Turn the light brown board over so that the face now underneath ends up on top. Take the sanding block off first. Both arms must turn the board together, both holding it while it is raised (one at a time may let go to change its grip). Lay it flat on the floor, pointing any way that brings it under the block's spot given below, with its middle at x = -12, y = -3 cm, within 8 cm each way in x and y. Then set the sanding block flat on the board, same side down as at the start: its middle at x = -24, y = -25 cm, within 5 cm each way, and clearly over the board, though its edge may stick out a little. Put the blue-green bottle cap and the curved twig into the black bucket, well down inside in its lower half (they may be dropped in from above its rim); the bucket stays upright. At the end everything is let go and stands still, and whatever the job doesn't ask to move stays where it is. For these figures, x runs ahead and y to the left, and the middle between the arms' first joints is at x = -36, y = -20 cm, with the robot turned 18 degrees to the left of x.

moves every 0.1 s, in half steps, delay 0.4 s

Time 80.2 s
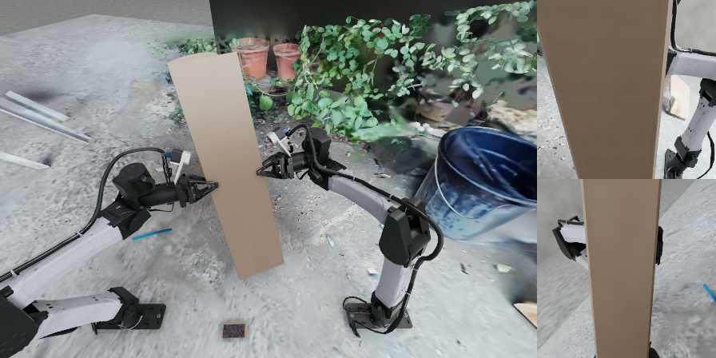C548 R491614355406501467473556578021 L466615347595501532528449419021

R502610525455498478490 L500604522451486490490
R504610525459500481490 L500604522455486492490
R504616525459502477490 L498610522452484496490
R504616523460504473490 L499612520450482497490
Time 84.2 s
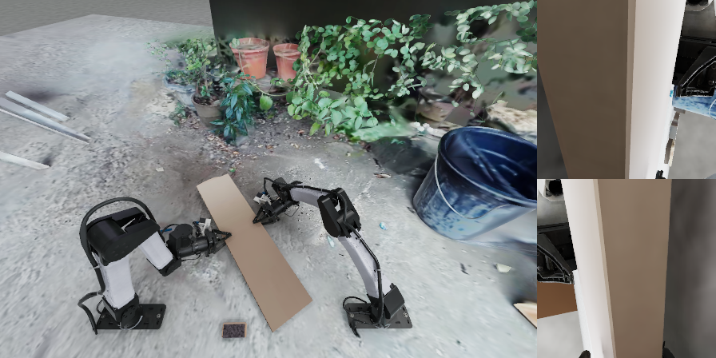C548 R487699361420535452532594516036 L464699349581539544535408517036

R505496507
R501496504
R498496500
R496496499
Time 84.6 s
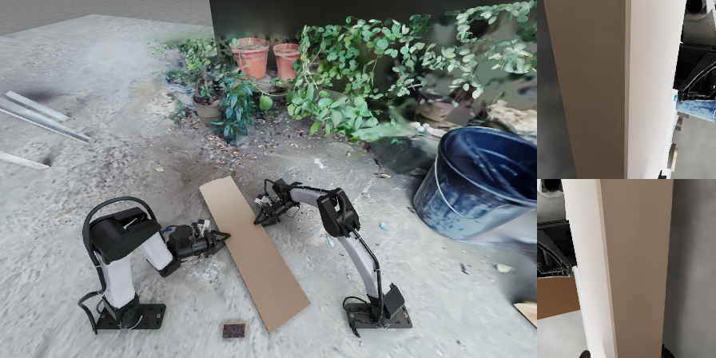C548 R489700361420535452532594514036 L463699349580539545535408517036

R496496499
R496496499
R496496499
R496496499
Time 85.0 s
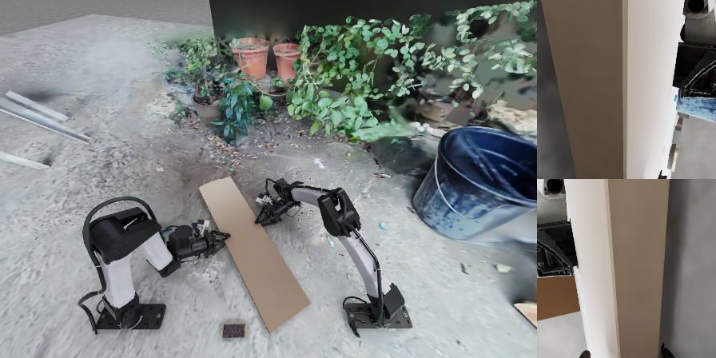C548 R489700362419535452532594515036 L463700349580539545535408517036

R498496500
R498496500
R496496499
R498496500500500502512 L502496500498502502512
R500494498500502500512 L502494500498500502512
R508492501498504500513 L494490497498500502514
R517496505497506493508 L487492494495498503508
R529500509495508491500 L478496488495496503500
R538502515496510489500 L468500484495494503500
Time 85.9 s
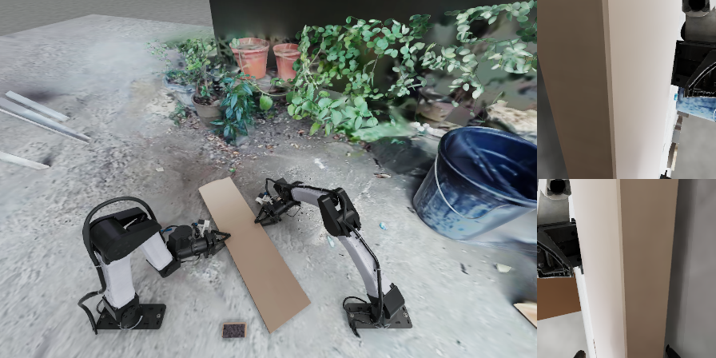C548 R489699362419533452530594514048 L463699349581539545535408517047

R547500522494512487500 L462498483497492504500
R552498525494514487500 L460494485498492502500
R542502517500512486500 L467492492500492502500
R534490506502508486500 L469482493504492499500
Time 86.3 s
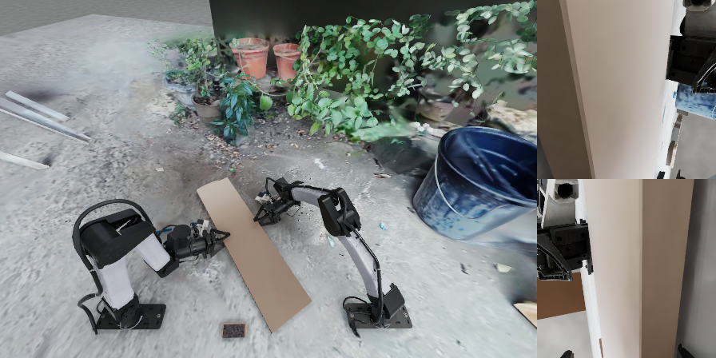C548 R489698363418531452528595513055 L462698347580540544536408518055

R533478500500506486500 L464476486507490497500
R527488499502506486500 L469486491504490501500
R522502500504504487500 L478502496497492504500
R517518495503504484500 L483514503495492505500
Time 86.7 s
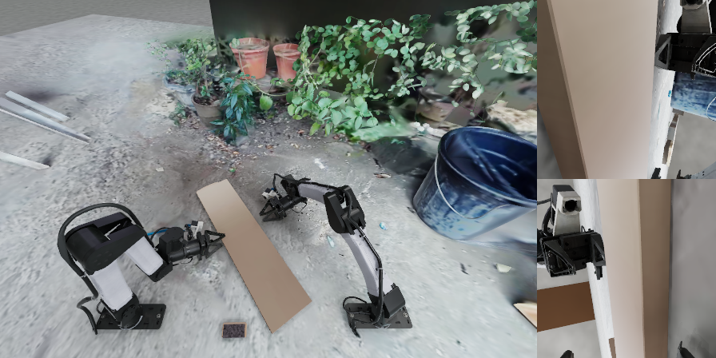C548 R495694368415528456528596508055 L458694345581537546533407516055

R514528490501502484500 L484520501493492507500
R514528490501502484500 L484522501493492507500
R514526490501502484500 L484522501493492507500
R513524494503502484500 L485518504493492507500
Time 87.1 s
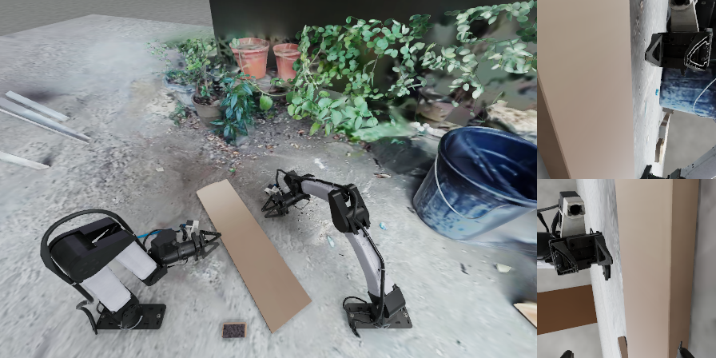C548 R496689369414527458527596507055 L456689343582532548530405512055

R510518500504502487500 L489512504495494505500
R506514503506502489500 L495502505
R504510503503502492500 L497500504
R504506503
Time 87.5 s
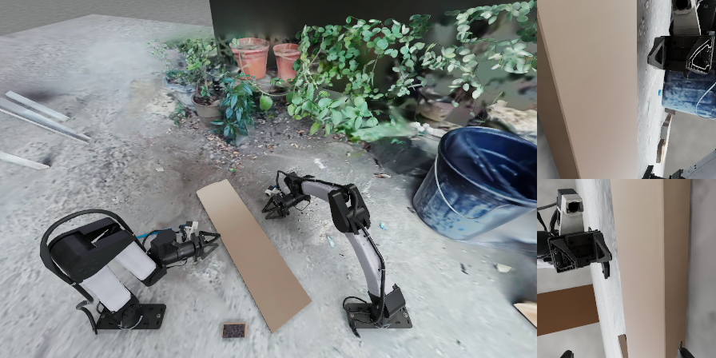C548 R497691367414529457529595505055 L455691343581535547532406515055

R502504500
hold
hold
hold
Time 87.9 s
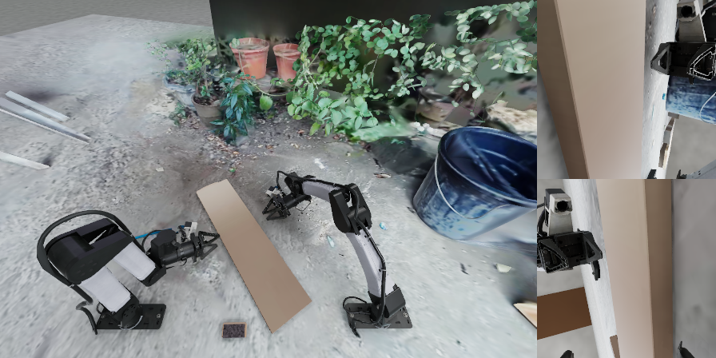C548 R498693368415534459534594507055 L454692343579536549532407516055

hold
R524492514504506501500 L513492482505508507500
R548488527506512499500 L524486466509516516500
R570484539515516496500 L533474461521522522500
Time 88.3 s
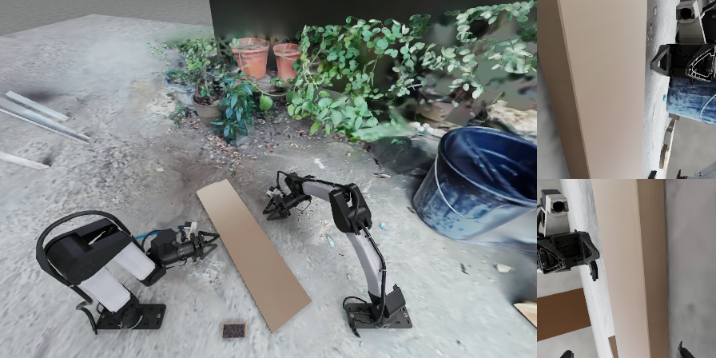C548 R498693368416534459535594507055 L454692343579536549532407517055

R578484544522516492500 L536468466528526525500
R576488540526514490500 L535468472534526528500
R573494533529512487500 L538462478538528527500
R574500527527512486500 L536462480538528527500
R578502528527512484500 L536464480538530527500
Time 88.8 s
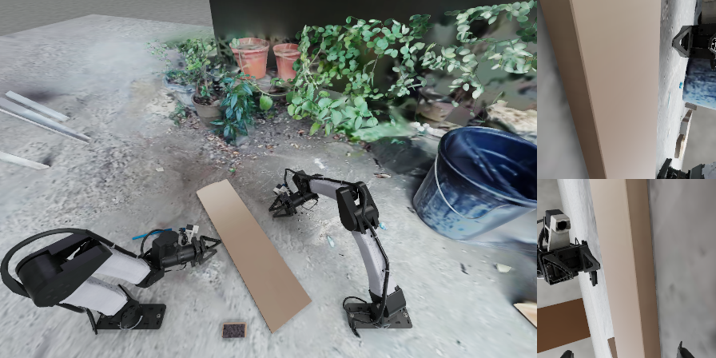C548 R508691373413537468537593507055 L456693335578547541545412514055

R581502526527512482500 L534464478538530527500
R581502524527512482500 L534464478536532525500
R581500522526512480500 L534464479537532523500
R582502518524512480500 L534466479537532523500
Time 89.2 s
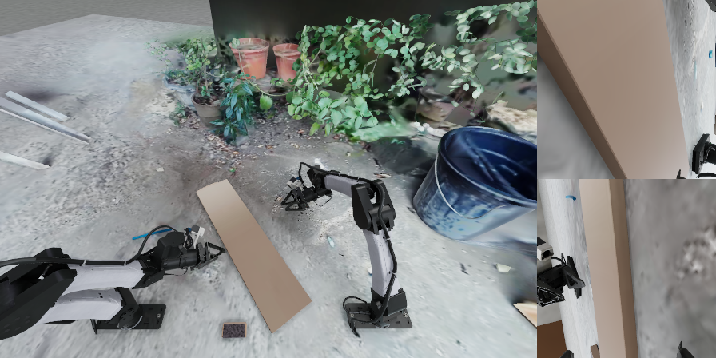C548 R521689378413546481544589515055 L460691328575556534561421496055

R584502517524512480500 L532466477537534523500
R585504515522512479500 L530466477535534522500
R585504511522512477500 L530466477535534520505
R586504509522512477500 L530466477535536520505
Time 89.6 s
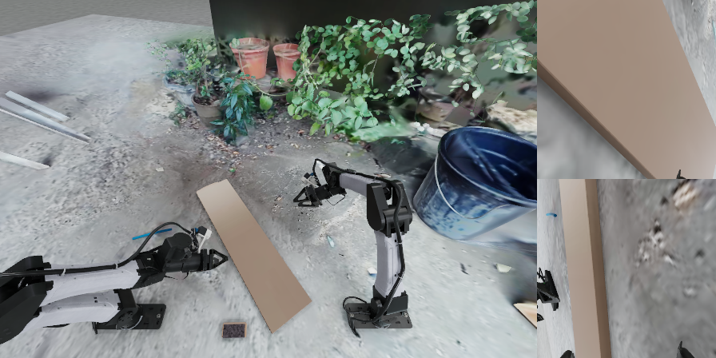C548 R535687382417555495553582521055 L464689322571564529570433476055

R586504505521512475500 L528468476533536518506
R586504505519512475500 L528468476533536518500
R587504501517512474500 L529468475533536518500
R587506499517512474500 L527470474533538518500
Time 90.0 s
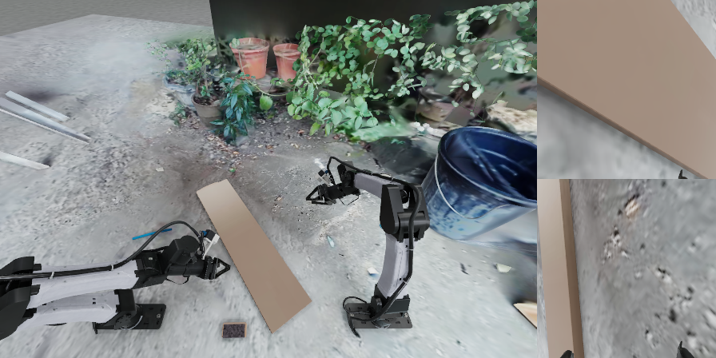C548 R550686384422562509563574524055 L466688315566571524573448456060

R588506495517512474505 L526472476531538518505
R587506491515512472505 L524476476531538518505
R588506487513512472500 L525478474529538517505
R586506486511512471500 L523480472529538519500
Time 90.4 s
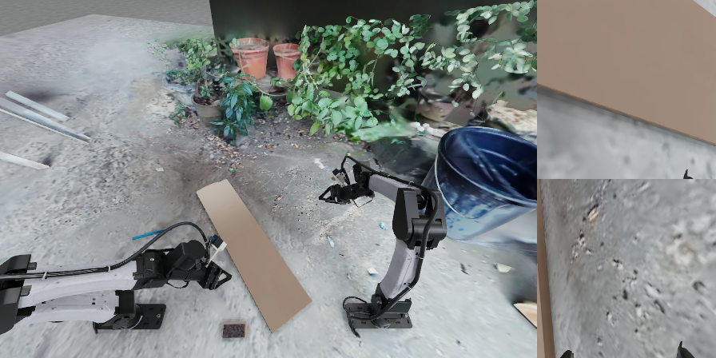C548 R564685385431569522573564524055 L469686309561576521568464436063

R586506484511512471500 L523482472529540517500
R587508480509512471500 L523482473529540517500
R587508476507512471500 L521482473529540517505
R586508474507514471500 L523482472529540517505
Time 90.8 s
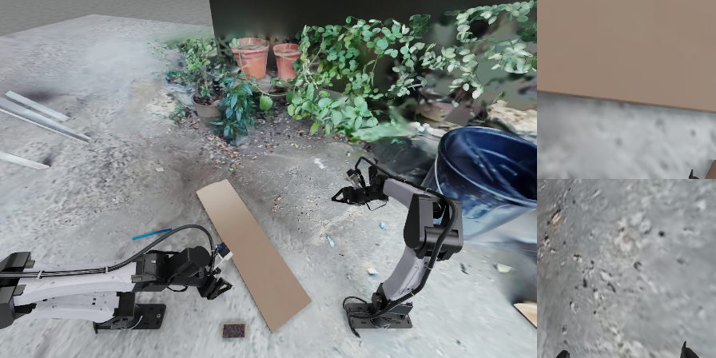C548 R579683383443575534582553522060 L470685302555581519557480421070

R584510470507514471505 L522482465526540513506
R583510466505514470505 L522482457523538510500
R584510462501514470500 L520482445515536505507
R582512461501514470500 L521482435510534500505
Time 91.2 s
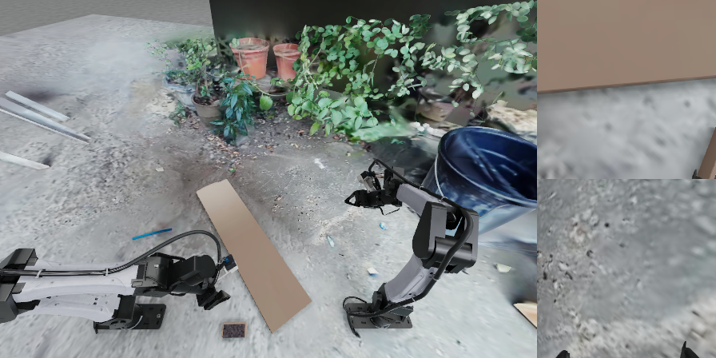C548 R593683379457579543590541516060 L471684296550585518541496409074

R580514459499514469500 L517486428506534499505
R579514455497514469500 L513488425504532499500
R578516450497514469500 L515498425503530496500
R578518448497516469500 L515508427501528496500
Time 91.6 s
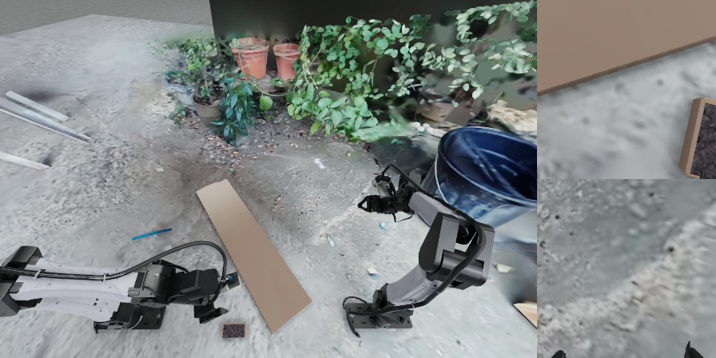C548 R606682373472582550596527508064 L471683287549586515522505403082

R574526446495516471500 L519532448501520496500
R572534445493516472500 L518560467502514500500
R555556463491512480500 L511578484503508507500
R540574479490508488500 L510576490503506507500
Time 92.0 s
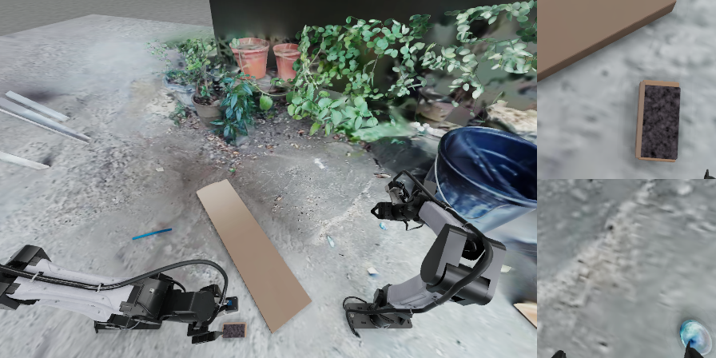C548 R619682366490584553599513498064 L472683274552585507505505400085

R521582494489502496500 L511564494503504507500
R510586500486500502500 L509556493503504505500
R502572498487500502500 L505540495501504504500
R500564498487500502500 L501536496501504504500
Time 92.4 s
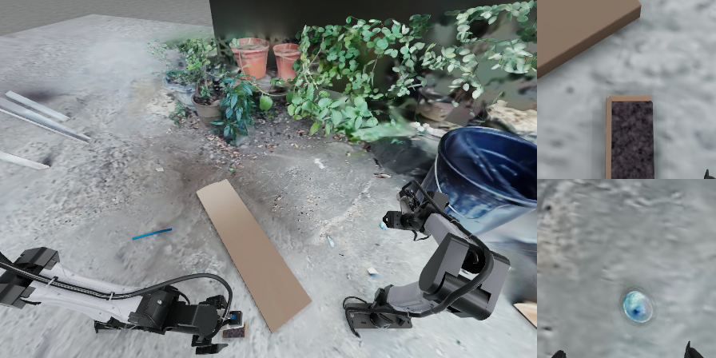C548 R629686360505583556599501490064 L476691271554584505501505400085

R498558500489498502500 L505532495
R496558499489498504500 L505532495
R492556497489498504500 L501530496
R492550499489498502500 L501526496
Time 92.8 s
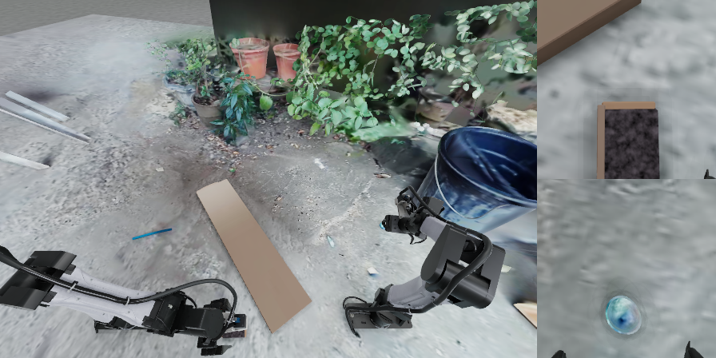C548 R631694361506583555599500489064 L477697270553584505501505400085

R492550499489498502500 L501524496
R494546497489500504500 L501522496
R492548497487500504500 L501518496
R492548499489498504500 L499516496
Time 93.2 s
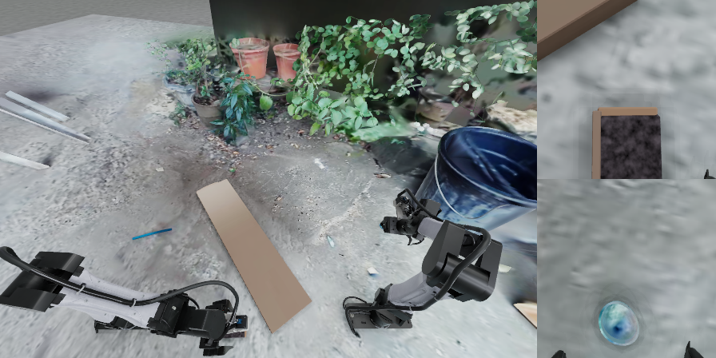C548 R631698362506583555599500489064 L478700270553584505501505400085

R490544498489498504500 L501514494
R489540496489498504500 L499514494
R489534496489498504500 L501514496
R489534496489498502500 L498510498
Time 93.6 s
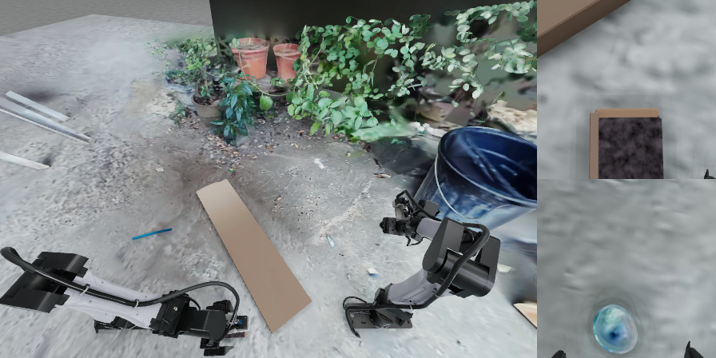C548 R632700363507584554599499489064 L478701270553585505501506400085

R489534496489498502500 L499506496
R489534496489498504500 L501502496
R490526496491498503500
R494512497
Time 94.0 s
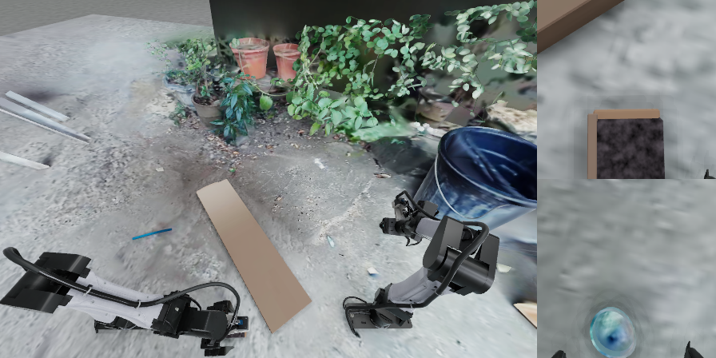C548 R632701363507584554599500489064 L478702270552585505500506400085

R498504500
hold
hold
hold
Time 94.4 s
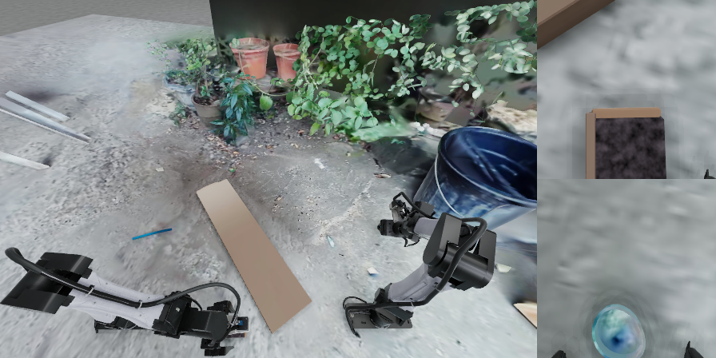C548 R631705362505586551599500489064 L478703270552585505500506400085

hold
hold
R499494506
R498488510
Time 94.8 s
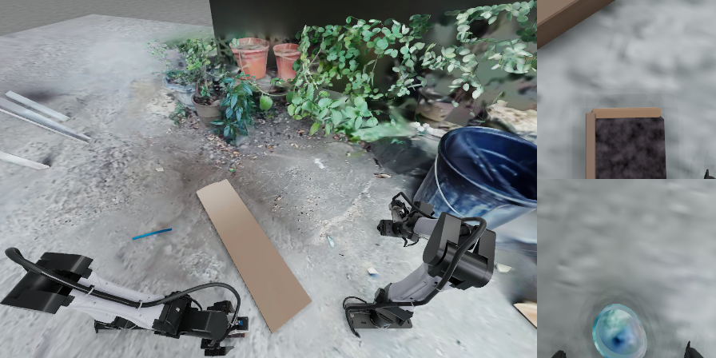C548 R630705362505586550599500489064 L478703270552585505500506400085

R500494514
R504498521
R509496520504502499460 L500500500500500500460
R509490518504502499460 L500500500500500500460
R510490512504504499475 L500500500500500500465
R510490512504504499491 L500500500500500500484
R510490512502504498492 L500500502500500500492
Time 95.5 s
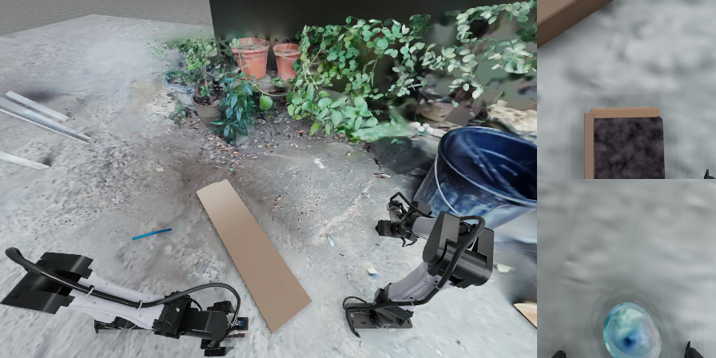C548 R629707363503587549600501491044 L478703270552585505500506400065

R510492512502502498492 L500500500500500500492
R510490512 L500500502500500500492
R504462503 L502486502
R499434494 L502474502
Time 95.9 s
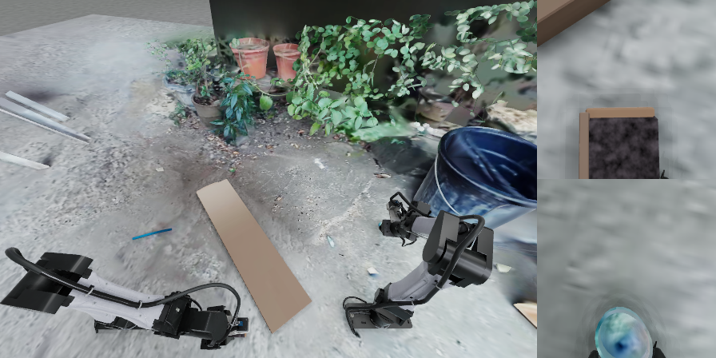C548 R629707363503587549600502490027 L478703270552585505499506400038

R501432494507502497490 L502472500
R507412497514504492490 L510462504
R502408486514508492490 L517452505499498494490
R500400476514510492490 L524442504499498492490
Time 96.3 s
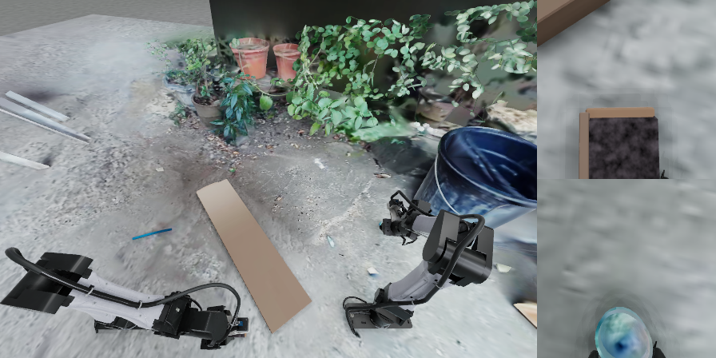C548 R628705361502589546599503490027 L477703270551586505499506400038

R505414485514510492490 L526444502500498490490
R507416483511510494490 L531446507500500490490
R508416479509512493490 L534448514499500492490
R506402475514512492490 L539446519499500492490
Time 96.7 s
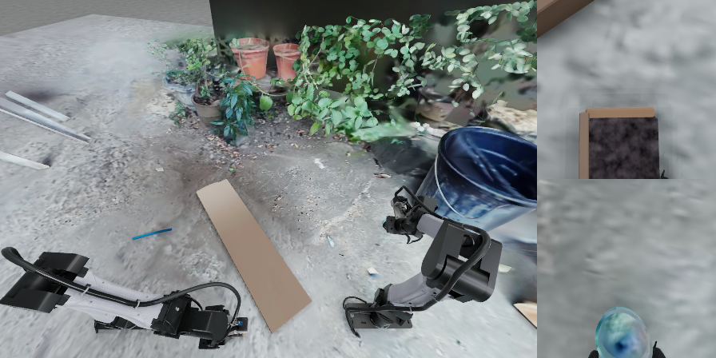C548 R628693359506587549599501487027 L476701270548588505499507400038

R511414484514510492490 L536452516499500492490
R513414484514512492490 L532462516
R516416478511514494490 L529470517
R517402474513516494490 L533472520
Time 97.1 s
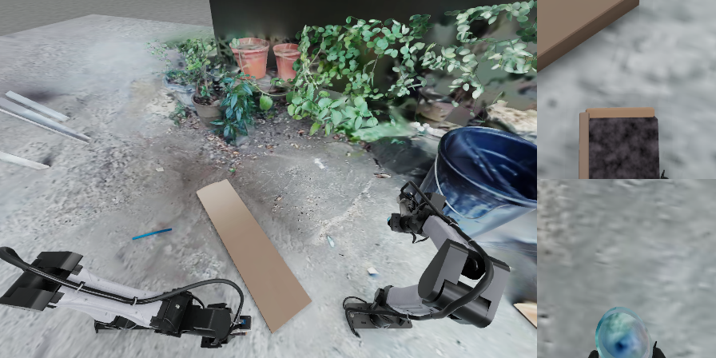C548 R627682356509585551599499483027 L480695271550587506499507400038

R518414481514514492490 L529476517
R517414483514514492490 L529478517
R518414479509516493490 L531478520
R522402477511518494490 L535476522
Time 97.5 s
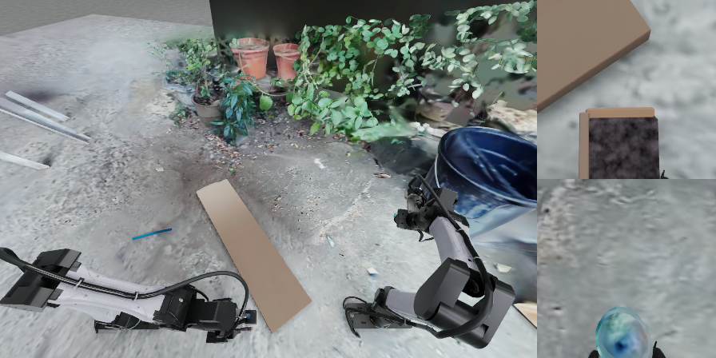C548 R627670353513583554598498478027 L484691273551586506499507400038

R521414483514516492490 L529478519
R523416484514516492490 L527478519498500498490
R523416482511516496490 L529480521
R527404482511518494490 L534478526
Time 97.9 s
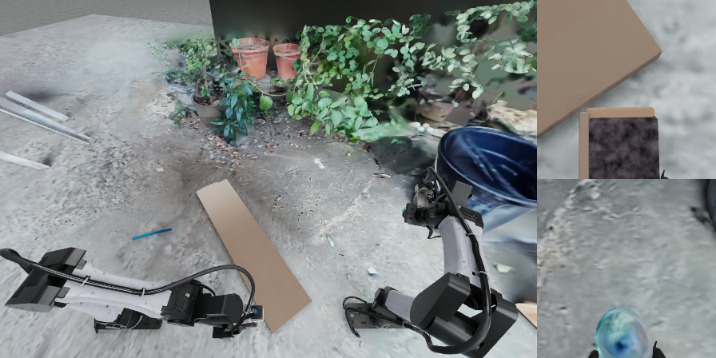C548 R629658351518581556596497473027 L488690276551586506499507400038

R524424488509514493490 L529480521
R528432491509516495490 L527482521
R534434492507518497490 L528482523
R540420493509520497490 L532482528
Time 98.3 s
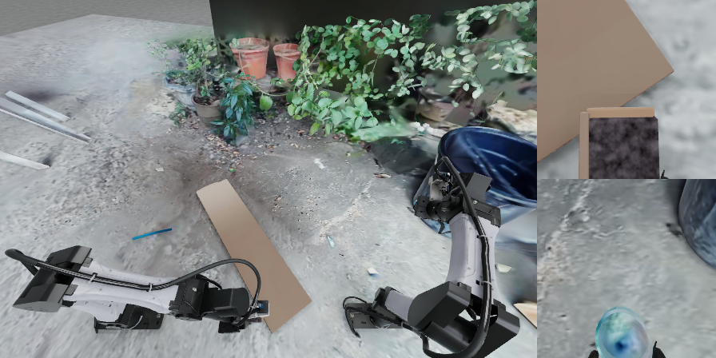C548 R632644350524577559594496466027 L492689279551586505499507400038

R534434494507516497490 L527482523
R537438496507516497490 L527484523
R544440502507518497490 L528484523
R554430505509520495490 L532484528
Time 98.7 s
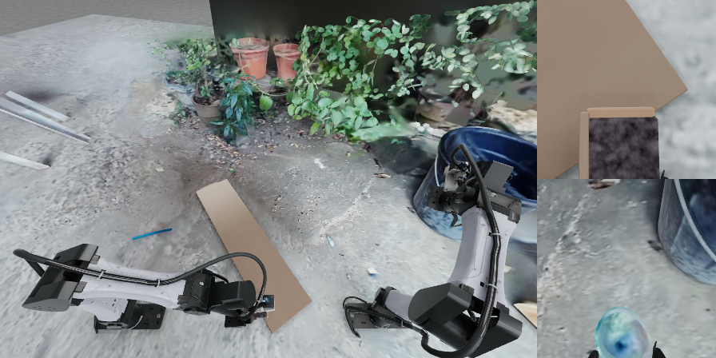C548 R636632350530574561591496460027 L496688282551586505500507400038

R541444499507516497490 L524484524
R546450502507516497490 L526486527
R556450508507518497490 L529486529
R563450513507518497490 L533486532
